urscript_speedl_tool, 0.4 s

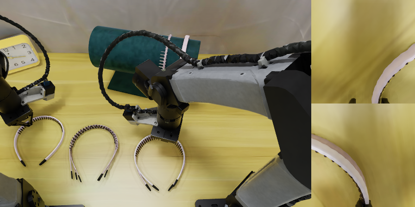R 41 563 263, 0 100 2, 26 -2 96, 4. L -365 579 313, -1 100 2, 66 2 -75, 25. Camera 592, 2 84 54, 100 -2 0

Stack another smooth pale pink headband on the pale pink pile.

speedl(in_tool([0.000, 0.001, 0.001, 0.00, 0.00, -0.01]), a=5) # right
rq_move(169) # right
speedl(in_tool([0.001, -0.001, -0.001, -0.01, 0.00, -0.01]), a=5) # left
rq_move(198) # left
